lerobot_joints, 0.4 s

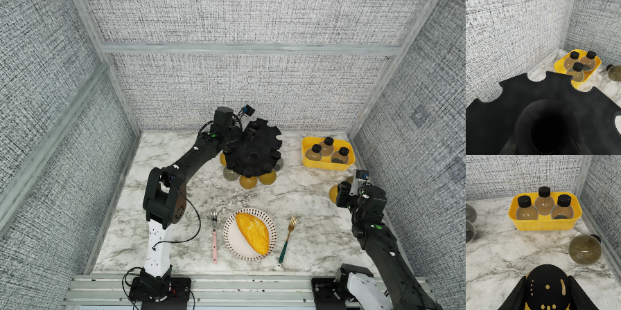R joints -11 50 24 0 -2 0, 309 -357 167, 89 -14 -44, -16 -99 -1, 41. L joints -24 120 105 -10 27 11, 521 -18 252, 54 -75 -38, -81 -59 2, 38. Camera -126 66 888, 63 0 -77, 0 -100 0
{"right_j1.pos": -10.8, "right_j2.pos": 49.9, "right_j3.pos": 23.6, "right_j4.pos": 0.2, "right_j5.pos": -2.0, "right_j6.pos": 0.1, "right_grip.pos": 44, "left_j1.pos": -24.0, "left_j2.pos": 120.5, "left_j3.pos": 105.4, "left_j4.pos": -9.8, "left_j5.pos": 27.2, "left_j6.pos": 10.6, "left_grip.pos": 41}

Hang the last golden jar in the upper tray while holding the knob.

{"right_j1.pos": -7.6, "right_j2.pos": 58.8, "right_j3.pos": 33.9, "right_j4.pos": -1.9, "right_j5.pos": -21.1, "right_j6.pos": -9.2, "right_grip.pos": 37, "left_j1.pos": -26.3, "left_j2.pos": 117.5, "left_j3.pos": 100.9, "left_j4.pos": -7.7, "left_j5.pos": 16.9, "left_j6.pos": 6.5, "left_grip.pos": 35}
